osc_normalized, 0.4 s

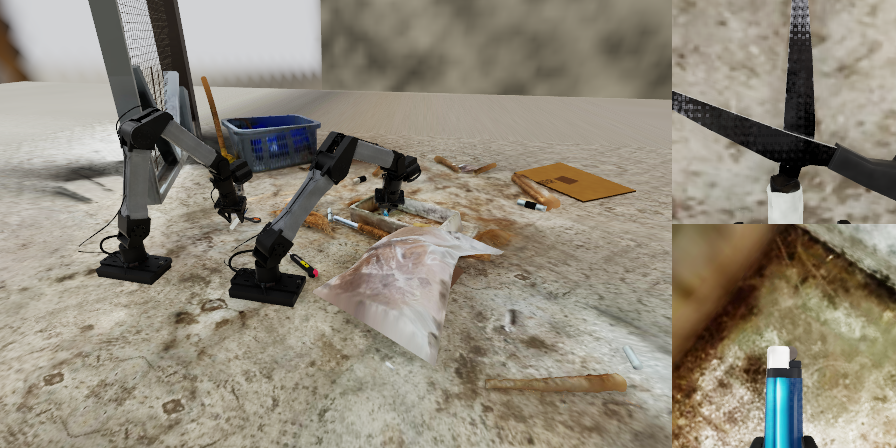R 456 -485 51, 42 15 -90, 19 -98 -7, 18. L 330 56 19, 26 3 -96, 13 -99 1, 44. Camera -707 -560 612, 86 19 -47, 22 -98 0

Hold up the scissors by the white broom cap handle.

[0.001, -0.007, -0.058, -0.008, -0.006, -0.006, 0.07, -0.001, -0.001, 0.224, 0.005, -0.002, 0.000, 0.08]
